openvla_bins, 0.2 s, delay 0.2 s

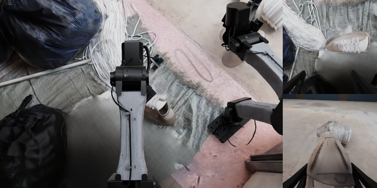R 395 -297 828, 52 -60 61, 82 54 -18, 83. L -25 -29 740, -2 3 100, 69 72 -1, 94. Camera 933, 0 -30 -95

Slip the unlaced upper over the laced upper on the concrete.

148 134 133 126 132 146 207 133 131 132 124 130 150 255
